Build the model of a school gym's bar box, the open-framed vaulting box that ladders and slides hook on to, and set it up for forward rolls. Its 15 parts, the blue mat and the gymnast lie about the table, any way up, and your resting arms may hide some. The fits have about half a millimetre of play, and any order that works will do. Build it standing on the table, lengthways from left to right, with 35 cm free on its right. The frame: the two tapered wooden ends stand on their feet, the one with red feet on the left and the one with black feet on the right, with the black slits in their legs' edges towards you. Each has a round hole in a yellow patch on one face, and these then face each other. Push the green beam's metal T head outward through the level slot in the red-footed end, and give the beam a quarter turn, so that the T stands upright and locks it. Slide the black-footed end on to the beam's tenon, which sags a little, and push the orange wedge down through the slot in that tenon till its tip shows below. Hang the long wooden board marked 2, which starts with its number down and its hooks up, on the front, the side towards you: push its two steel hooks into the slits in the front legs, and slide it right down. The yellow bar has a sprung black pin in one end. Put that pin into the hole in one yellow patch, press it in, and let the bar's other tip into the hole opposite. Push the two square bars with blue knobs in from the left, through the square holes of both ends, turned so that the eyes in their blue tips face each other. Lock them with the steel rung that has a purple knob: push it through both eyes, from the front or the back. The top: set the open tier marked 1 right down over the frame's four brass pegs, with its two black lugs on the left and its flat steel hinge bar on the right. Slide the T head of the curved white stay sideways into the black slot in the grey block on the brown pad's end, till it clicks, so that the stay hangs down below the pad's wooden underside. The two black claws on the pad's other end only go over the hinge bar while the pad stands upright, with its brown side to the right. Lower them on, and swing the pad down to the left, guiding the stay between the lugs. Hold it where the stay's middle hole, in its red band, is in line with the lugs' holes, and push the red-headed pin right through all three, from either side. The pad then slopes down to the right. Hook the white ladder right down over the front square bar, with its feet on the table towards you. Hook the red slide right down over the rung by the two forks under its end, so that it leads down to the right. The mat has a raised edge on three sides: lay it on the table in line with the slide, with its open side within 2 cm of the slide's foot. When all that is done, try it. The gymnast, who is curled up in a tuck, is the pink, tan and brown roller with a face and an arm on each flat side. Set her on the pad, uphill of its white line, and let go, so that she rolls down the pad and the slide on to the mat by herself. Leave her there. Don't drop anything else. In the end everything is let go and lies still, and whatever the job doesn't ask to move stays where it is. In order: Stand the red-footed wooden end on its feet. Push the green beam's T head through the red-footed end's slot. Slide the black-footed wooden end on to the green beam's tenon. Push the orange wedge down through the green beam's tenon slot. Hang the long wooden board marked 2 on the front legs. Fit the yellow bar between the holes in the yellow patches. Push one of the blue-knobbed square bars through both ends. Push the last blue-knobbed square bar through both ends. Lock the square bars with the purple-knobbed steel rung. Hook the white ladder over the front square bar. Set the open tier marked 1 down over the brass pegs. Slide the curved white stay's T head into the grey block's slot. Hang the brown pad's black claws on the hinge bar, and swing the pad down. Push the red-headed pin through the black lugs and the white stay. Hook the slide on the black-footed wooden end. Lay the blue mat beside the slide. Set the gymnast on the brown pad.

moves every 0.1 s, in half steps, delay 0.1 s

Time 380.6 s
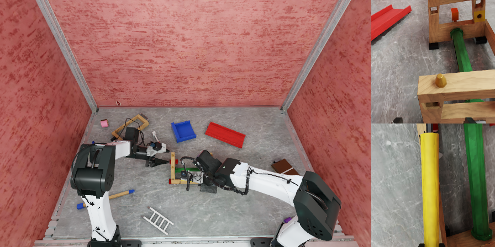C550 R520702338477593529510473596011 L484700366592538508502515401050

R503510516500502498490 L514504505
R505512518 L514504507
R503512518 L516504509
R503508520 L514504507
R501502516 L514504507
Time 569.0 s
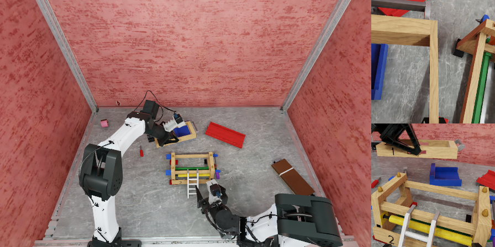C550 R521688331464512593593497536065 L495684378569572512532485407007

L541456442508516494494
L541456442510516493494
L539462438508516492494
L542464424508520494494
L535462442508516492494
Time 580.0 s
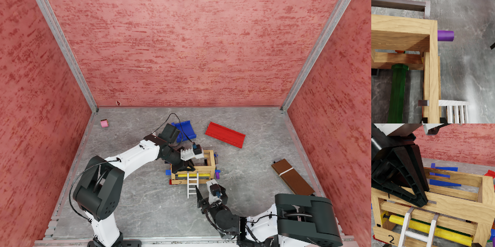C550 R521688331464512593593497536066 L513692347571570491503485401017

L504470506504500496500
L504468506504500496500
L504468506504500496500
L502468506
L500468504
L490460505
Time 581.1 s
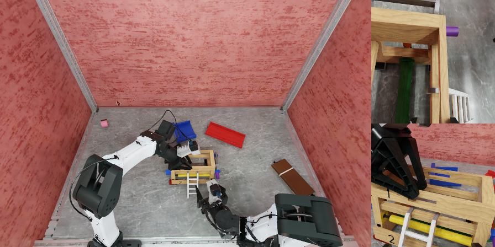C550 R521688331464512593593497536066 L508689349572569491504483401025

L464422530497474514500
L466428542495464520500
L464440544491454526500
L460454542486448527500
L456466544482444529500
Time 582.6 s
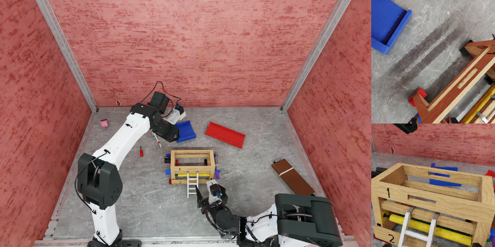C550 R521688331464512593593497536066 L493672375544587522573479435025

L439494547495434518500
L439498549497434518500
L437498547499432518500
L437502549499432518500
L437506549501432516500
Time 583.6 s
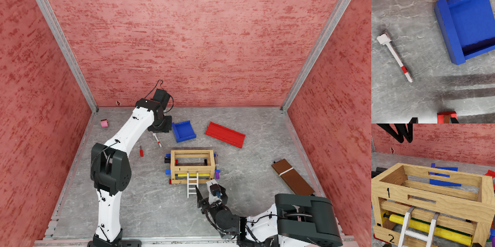C550 R521688331464512593593497536066 L477683392509594534599490502025

L437528555515436517500
L446514543515448515500
L452508537515454515500
L456504532515460515500
L460504528513464515500
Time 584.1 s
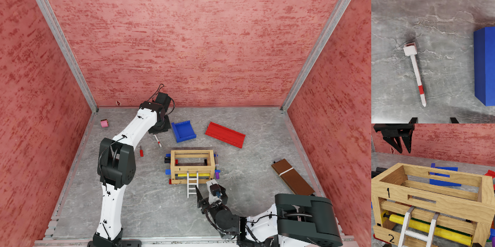C550 R521688331464512593593497536066 L471692399494593535596495529025

L463504526511468513500
L463498522511472513500
L465492520511476513500
L467486518513478513500
L469488516511480513500
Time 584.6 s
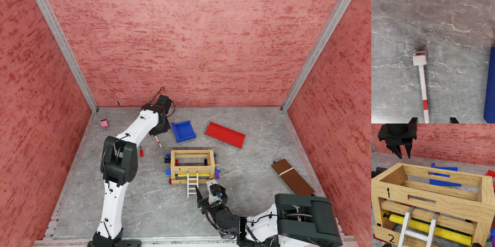C550 R521688331464512593593497536066 L468697402488593536592496540025

L469492514509480513500
L469498512507480514500
L469494508507482514500
L473486509507486512500
L475476509509488513500
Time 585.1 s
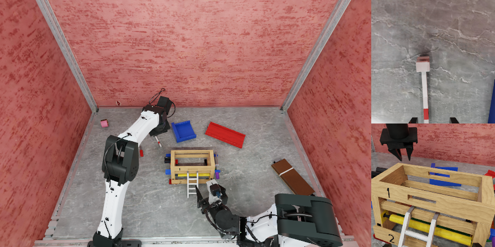C550 R521688331464512593593497536066 L467700403485592536589497545025

L476476507507488512500
L476476507507488512500
L476476505507490510500
L476476505507490510500
L478476505507490510500
L476478505507490512500
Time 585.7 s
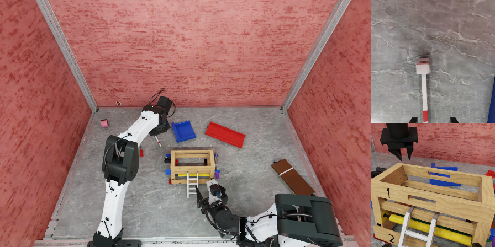C550 R521688331464512593593497536066 L467700404485592537589497546025

L478478503507490512500
L478478503505490512500
L476478503505490512500
L478478503505490512500
L478478501505490512500
L478478503505490512500
L476478503505490512500
L476478503505490512500
L476478503505490512500
L478478503505490512500
L478478503505490512500
L480480501505492510500
L480482499503492510500
L482484499503492510500
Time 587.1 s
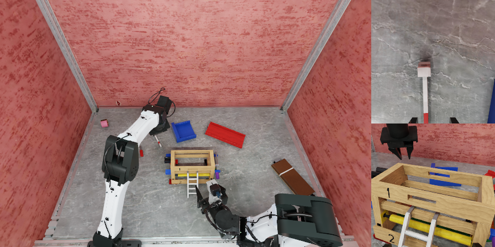C550 R521688331464512593593497536066 L466699404483591538588497547025

L482484499503492510500
L482484499503494510500
L476476499505490512500
L470470496505488516500
L472472496505488516500
L474472497505490514500
L484478499504494508500
L490484499504498506500
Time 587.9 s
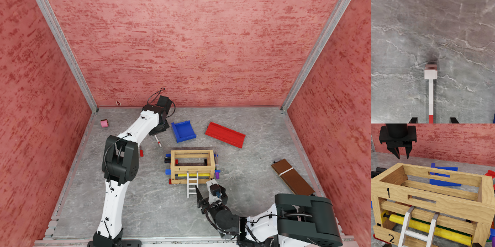C550 R521688331464512593593497536066 L465699404480590538587499549025

L494488500502498502500
L494488500
L494486500
L494486500
L492486500
L492486500
L492486500
L492486500
L492486500
L492486500
L492486500
L494486500
L492486500
L492486500
L494486500
L494488500
L494486502
L494486502
L494486500
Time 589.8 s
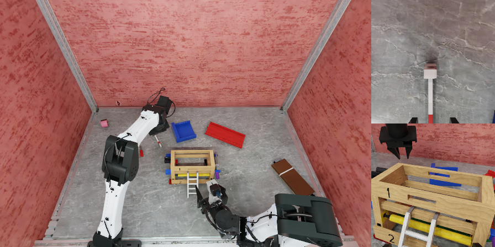C550 R521688331464512593593497536066 L465699404480591537587499549025

L492488500
L492490500
L492490500
L492490500
L494490500
L494490500
L494490500
L487514509502498504523
L481538519502500504523
L476560529502500504513
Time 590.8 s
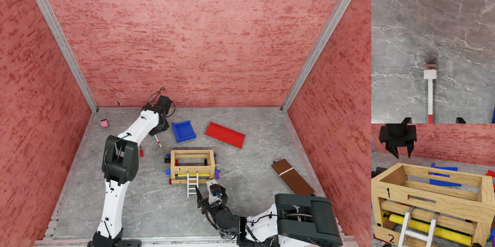C550 R521688331464512593593497536066 L465699405481590538587498549041

L476578529
L483576521
L491564518
L495548518
L497536516
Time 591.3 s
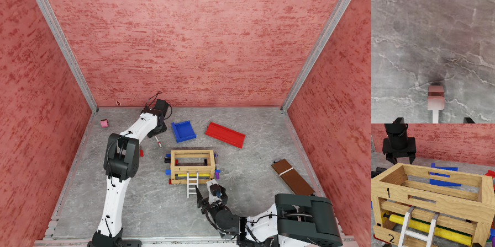C550 R521688331464512593593497536066 L461709409479590538587499550047

L495536512
L493536510
L495534510
L496530506
L498530506
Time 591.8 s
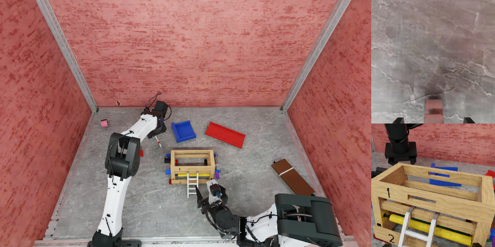C550 R521688331464512593593497536066 L460713411479590539587499550047

L498528506
L498532506
L498530508
L498524506
L500518504
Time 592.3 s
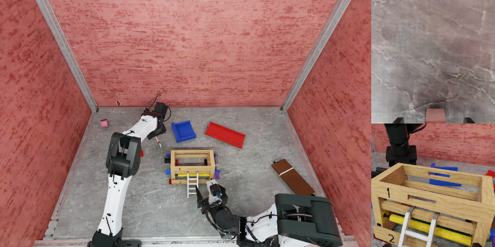C550 R521688331464512593593497536066 L459716412479590538587499550047

L502512504
L502510504
L502512502
L502512502
L502512502
L502512502
L502512502
L502512502
L502510500
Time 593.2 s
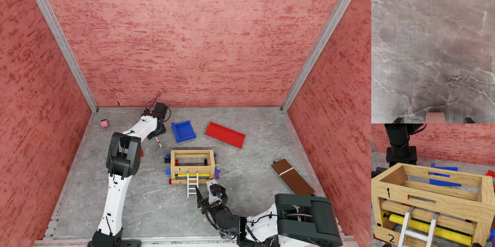C550 R521688331464512593593497536066 L459716412479590539587499549047

L500510500
L502508500
L502508500
L500508500
L500508500
L500508500
L502508500
L502508500
L500508500
L502508500
L500508500
L500508500
L500508500
L502508500
L502508500
L502508500
L502506500
L502504500
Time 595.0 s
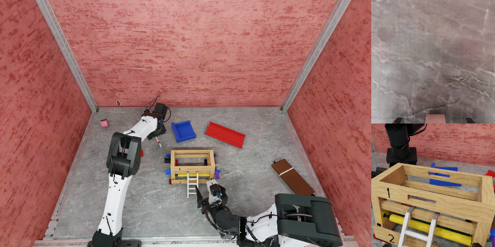C550 R521688331464512593593497536066 L459717413479590538587500549047

hold
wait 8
L500500500498500500460
L500502500498500500460
L500500500500500500471
L500498500500500500486
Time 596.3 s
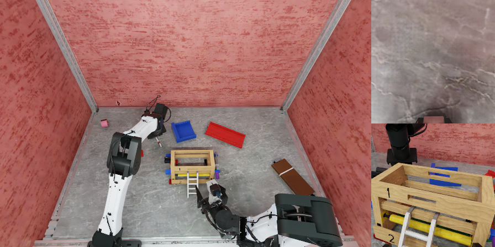C550 R521688331464512593593497536066 L459718413479590538587500549015

L500498500500500500486
L500498500500500500486
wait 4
R496482502502498500466 L500492500
R492464502502496500466 L500484500
R484430505506488494481 L500466498
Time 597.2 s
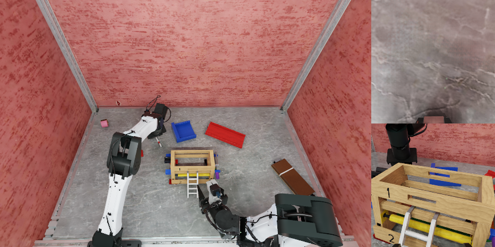C550 R521687330464512593593497536041 L459718413479590538587500549015

R476404507509482488500 L500448498
R470404506513474475500 L508420494504502498490
R470420506516470461500 L517396489506502496490
R472454502517468451500 L525382475506504494490
R472472500515468451500 L533360474510504493490
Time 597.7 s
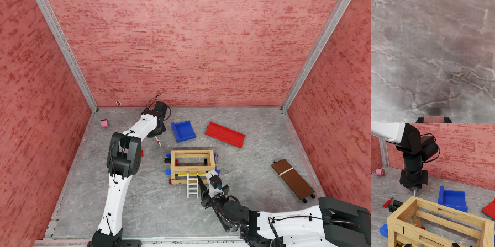C550 R517668332455506589589491545032 L459714411478591536587502549015

R474482499514470457500 L542354472515504491490
R474480497514472461500 L546358466515504489490
R476476495514472465500 L542372458513504489490
R478468495516474469500 L539380454511504489490
R480466495516474473500 L539388446509504488490
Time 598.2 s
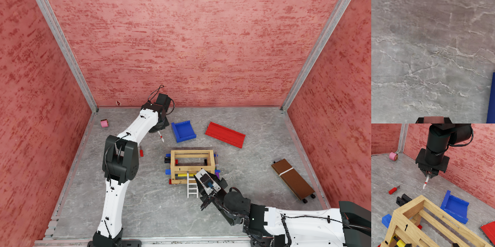C550 R514665331443513581575466557032 L466695407483590541589496545015

R480470495518474473500 L539394438507504488490
R482470495518474473500 L540400432505504488490
R482470493517472475500 L540410424505504488490
R484466493517472477500 L538414420503504488490
R484466491519472479500 L537418418503504488490
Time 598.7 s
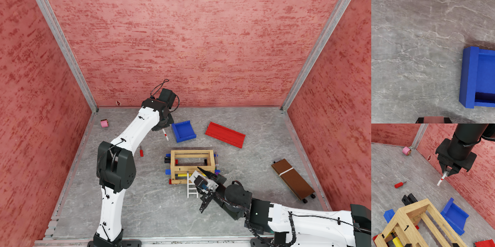C550 R511663331435517574558448563032 L474680398489589545591490541015

R485468489519472479500 L537422416503504486490
R485468487519470479500 L537430412501504486490
R485468489519472479500 L535436410501506486490
R487466487521470481500 L535442408501506486490
R489468487521470481500 L533450404499506486490
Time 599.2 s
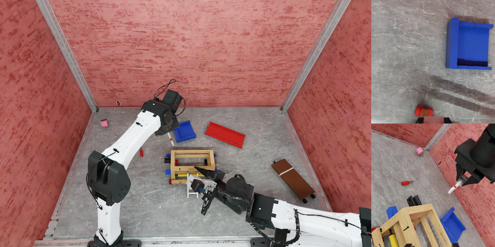C550 R509661330427522565539435565032 L482670384497589546592485536015

R491470485521470481500 L533452402499506486490
R491466485521470483500 L531458402497506486490
R489466483521468485500 L528466399497506486490
R491468483521468485500 L524470397495506486490
R493468482523468485500 L518476395495506486490
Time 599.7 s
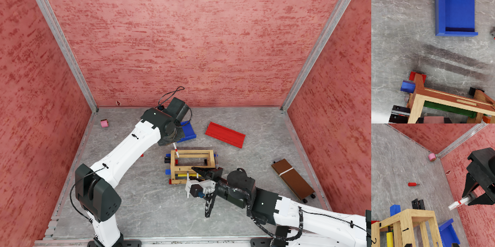C550 R507660328421526555518424563032 L490664367505590543593481530015

R493468480523466487500 L516478397495508486490
R495468480523466487500 L514482395495508486490
R495468478523464487500 L510484398493508486490
R495468476523464489500 L503488404493506488490
R495470476523466491500 L499490416493504490490
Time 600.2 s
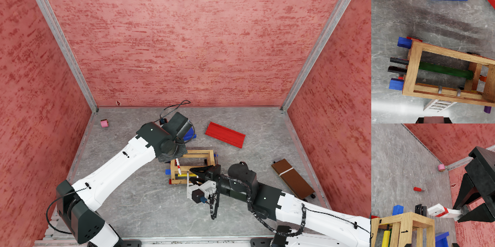C550 R506659326415531543498417555032 L494663349513591539594476523015

R497472480516474495500 L495492440494502492490
R499472478518470495500 L495492448496500492490
R501470480520468495500 L493494452496500492490
R501470480520468495500 L493494452496502494490
R501472474524462493500 L494488466498500494490
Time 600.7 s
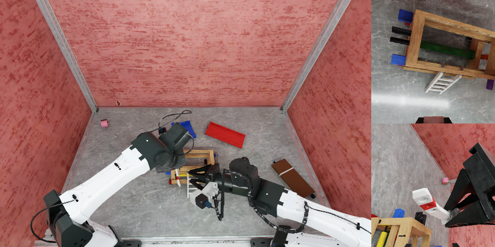C550 R506658324411533532484412546032 L494663339517592536594474522015

R502474468524458493500 L493490478
R503478474520464495500 L493492484
R504482472518464497500 L493494484
R504484472518464497500 L495494484
R505484474516466499500 L493494484
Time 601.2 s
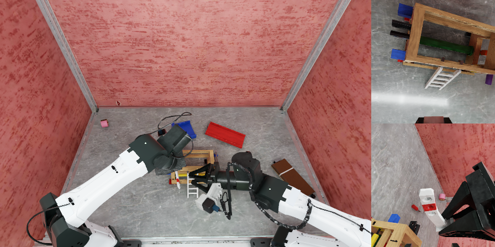C550 R506656321408534520474409532032 L494663337518591536594473521015

R505486476514468501500 L495492484
R505488476512470501500 L493492484
R503490480508478500500 L493492484
R501488484504484500500 L493492486
R501488490502490502500 L493492486
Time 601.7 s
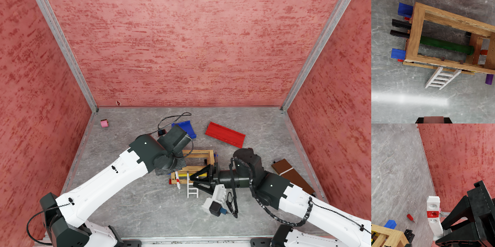C550 R508656318406533508468407519032 L494663337518592536594473522016

R500488494500494502500 L493492486
R500490496 L495492486
R500490496 L493492486
R500490496 L495492486
R500490496 L495496488
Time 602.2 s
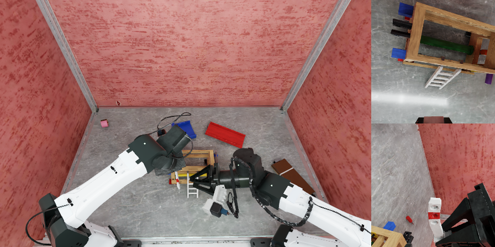C550 R507655317406533507468407517032 L494662337518591536594473522016

R500490496 L497496488
R500490496 L497496488
R500490496 L497494490
R502492498 L497494490
R502496500 L497494490
L497494490
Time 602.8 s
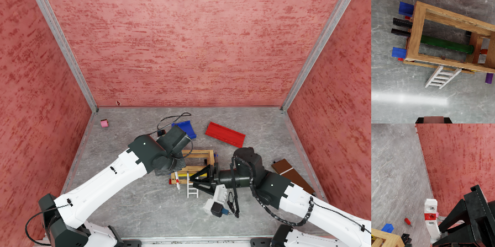C550 R507654317406532505469407517032 L493662337518592536594473522016

L497494490
L497496490
L496498494
L498502496
hold
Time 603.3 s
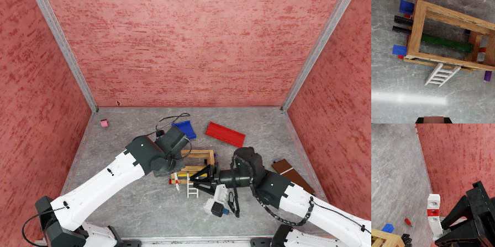C550 R508654317406533505469407517032 L493661335519591536593472522016

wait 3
R494502500
R488502499
R486504499
R482502503498500500500
R478500501
R478498499
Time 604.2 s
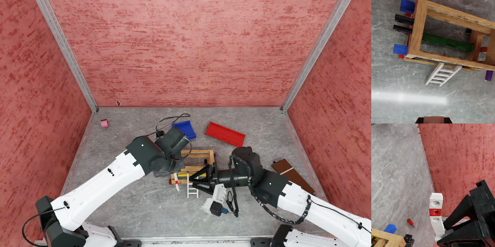C550 R507655317406534504467407518032 L493662335519591536593472522016

R478498499
R478498501
R478496503
R478496505
R478494505502504506500
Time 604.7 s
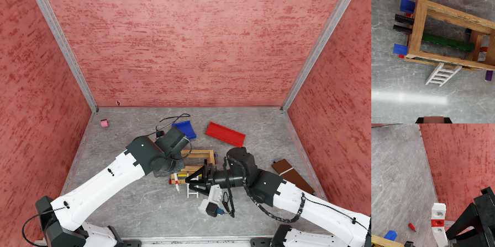C550 R504657316406535502466408519032 L493662335519591536593472522016

R478494505502504506500
R476496505502504504500
R476496505
R478496505
R478494505502504506500
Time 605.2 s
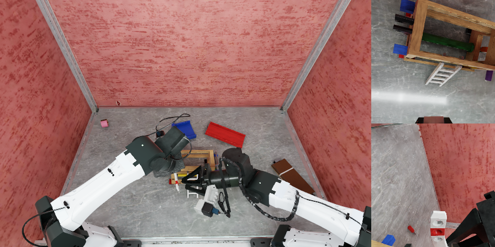C550 R501658316406535502466408519032 L493662335519591536593472522016

R476496505502504506500
R476496503502504506500
R476496503502504504500
R476494505502504504500
R478494505502504504500
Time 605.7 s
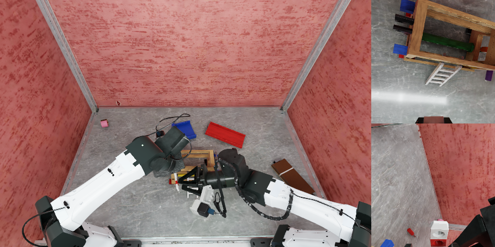C550 R498659317406535502466408519032 L493662335519591536593472522016

R478494505502504504500
R476496503504504506500
R476494503504504506500
R482492503504504506500
R488492503502504504500
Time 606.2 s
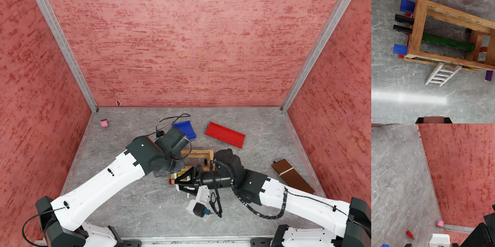C550 R495660317406535502466408519032 L493662335519591536593472522016

R490490503502504504500
R490490503502504504500
R492492504
R492494502
R492494502
R492494502
R492494502
R492494502
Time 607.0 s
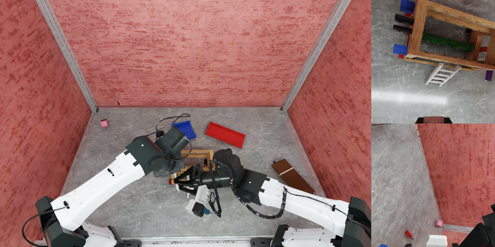C550 R494660317406534502467408519032 L493662335519591536593472522016

R492494502
R496496502
R498498502
hold
hold
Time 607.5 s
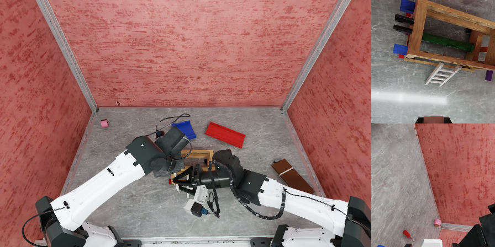C550 R494659317406533504468407519032 L493662335519591536593472522016

hold
R500500500500500500468
R500500500500500500468
R500500500500500500487
R500498500500500502487
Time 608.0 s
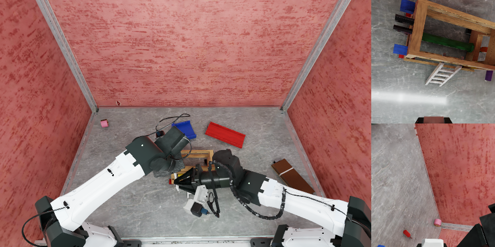C550 R494659317406533504468407519014 L493662335519591536593472522016

R500498500500500502487
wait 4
L498498502500500500528
L496498504502498500528
L496498506502498500522
R502506498 L494498506
R502510498 L494498506
R502510498 L494498504
